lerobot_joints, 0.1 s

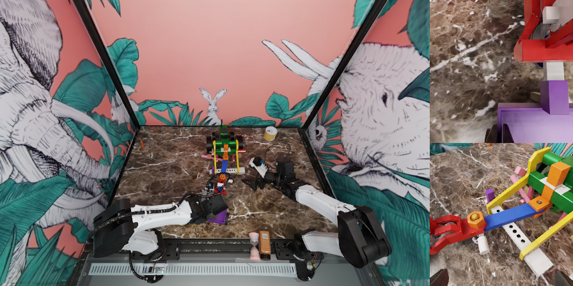R joints 18 75 34 7 -37 -21, 301 -102 138, 44 78 -45, 86 -51 -3, 90. L joints -66 77 41 -34 -24 -51, 171 86 60, 48 -12 -87, -20 -98 2, 3. Camera -118 71 880, 63 -2 -77, 0 -100 2
{"right_j1.pos": 17.6, "right_j2.pos": 74.8, "right_j3.pos": 33.7, "right_j4.pos": 6.9, "right_j5.pos": -37.3, "right_j6.pos": -20.9, "right_grip.pos": 99, "left_j1.pos": -65.8, "left_j2.pos": 77.3, "left_j3.pos": 40.8, "left_j4.pos": -34.1, "left_j5.pos": -23.6, "left_j6.pos": -50.6, "left_grip.pos": 4}

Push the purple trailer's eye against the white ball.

{"right_j1.pos": 14.3, "right_j2.pos": 79.8, "right_j3.pos": 37.4, "right_j4.pos": 9.5, "right_j5.pos": -31.8, "right_j6.pos": -16.7, "right_grip.pos": 100, "left_j1.pos": -69.2, "left_j2.pos": 82.4, "left_j3.pos": 45.5, "left_j4.pos": -38.1, "left_j5.pos": -26.1, "left_j6.pos": -58.3, "left_grip.pos": 0}
